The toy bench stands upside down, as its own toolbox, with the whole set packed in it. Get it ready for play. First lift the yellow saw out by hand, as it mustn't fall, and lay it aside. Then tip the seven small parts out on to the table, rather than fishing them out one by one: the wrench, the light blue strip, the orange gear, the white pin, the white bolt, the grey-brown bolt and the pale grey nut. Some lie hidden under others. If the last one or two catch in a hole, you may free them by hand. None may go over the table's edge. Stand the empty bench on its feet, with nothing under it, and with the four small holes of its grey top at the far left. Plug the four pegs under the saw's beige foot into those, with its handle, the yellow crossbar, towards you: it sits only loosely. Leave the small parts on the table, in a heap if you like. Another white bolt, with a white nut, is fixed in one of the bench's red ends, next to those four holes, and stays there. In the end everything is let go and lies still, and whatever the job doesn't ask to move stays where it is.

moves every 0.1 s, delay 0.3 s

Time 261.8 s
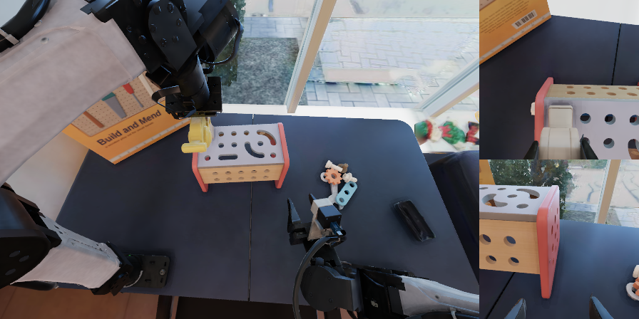C564 R538610276486520597599500514049 L479581320495594535600503506030

L500504506494500500490
L500503504
L500503502
L500502502
L499502502
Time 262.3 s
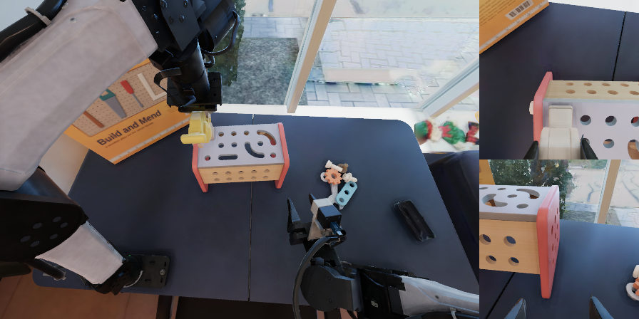C564 R538610276486520597599500514049 L479582321496596527600503505030

L499502502
L499502502
L499502501
L499502501
L500502501
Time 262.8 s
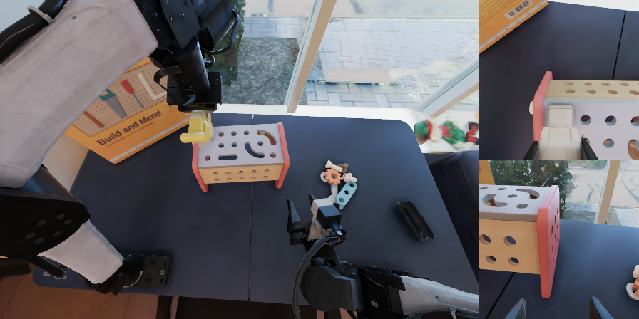C564 R538610276486520597599500514049 L479582321496596527600503505030

L500502501
L500502501
L500502501
L500502501
L500502501
L500501501500500500533
L500501501500500500533
L500500501500500500526
L499495499
L499490499503500499500
L499489498503500499500
L499482496506500497500
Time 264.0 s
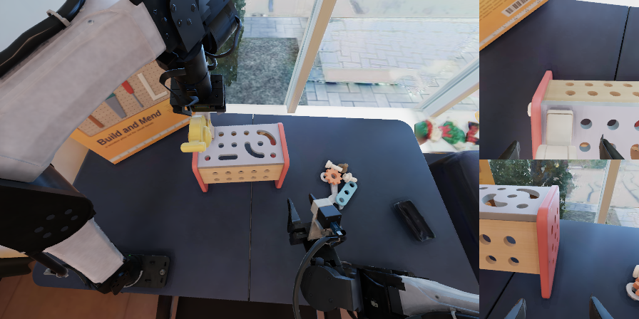C564 R538610276486520597599500514049 L479584322495597525600504505062

L499475494508500496500
L494464492513500494500
L488455489517500492500
L478450491521500491500
L471452495522500492500
L466460498521499494500
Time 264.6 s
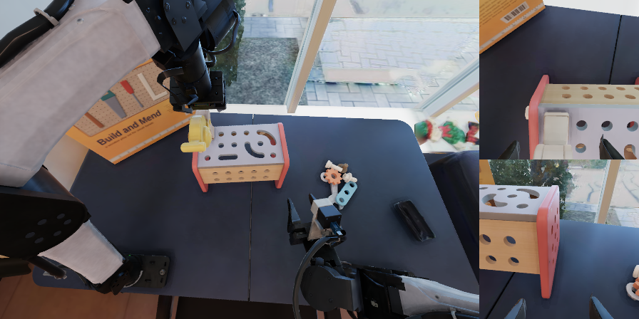C564 R538610276486520597599500514049 L480580323500594533600498505062

L465467499520499496500
L471475497515500498500
L476480495511501500500
L485486494507501501500
L491491492505501501500
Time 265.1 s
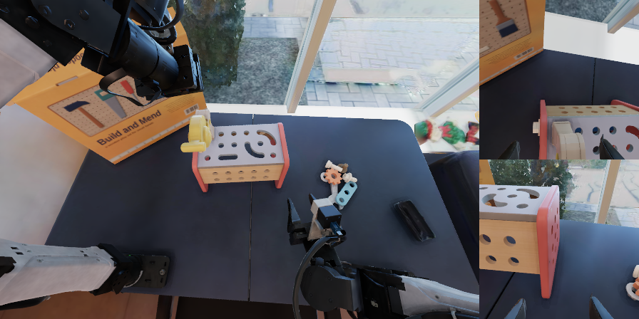C564 R538610276486520597599500514049 L471566325511581557599483504062

L494492492503501501500
L494491492503500500500
L494489492504500500500
L494489492503500500500
L494490493503500500500
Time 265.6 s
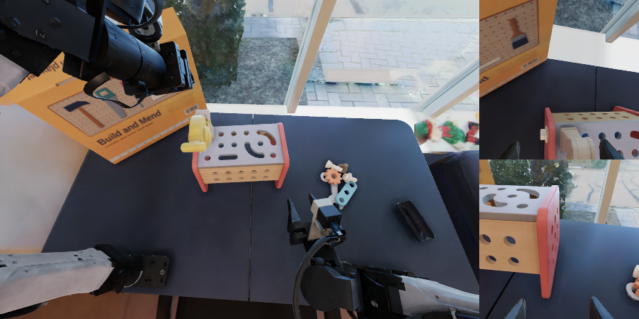C564 R538610276486520597599500514049 L469565325511579560599484503062

L496494496
L497500498
L499503500
L499503500
hold
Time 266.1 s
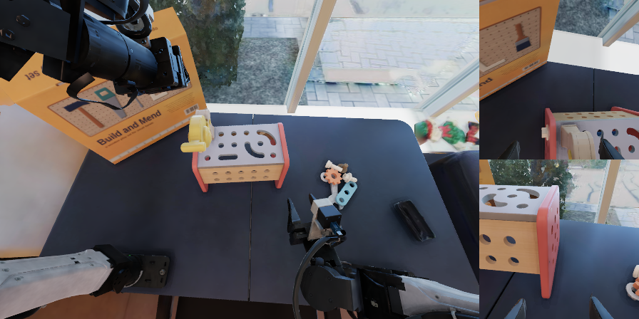C564 R538610276486520597599500514049 L467562323512577563599483502062

hold
hold
hold
hold
hold
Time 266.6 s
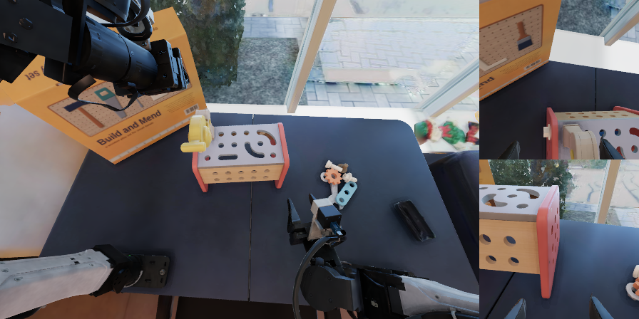C564 R538610276486520597599500514049 L467563323511577562599484502062

hold
hold
hold
hold
hold
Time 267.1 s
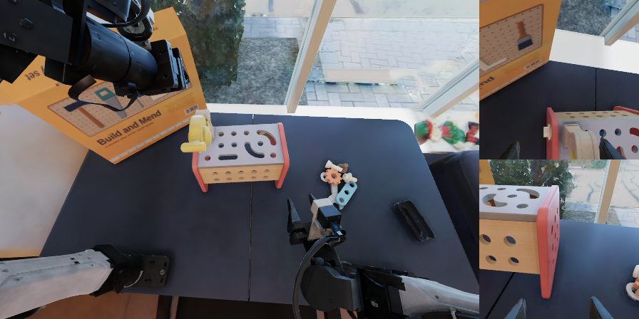C564 R538610276486520597599500514049 L467563323511577562599484502062

hold
hold
hold
hold
hold
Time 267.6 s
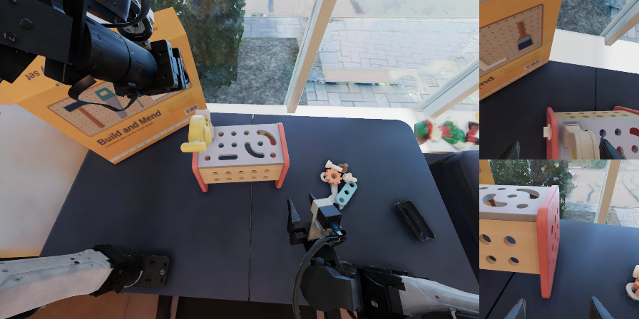C564 R538610276486520597599500514049 L467563323511577562599484502062

done
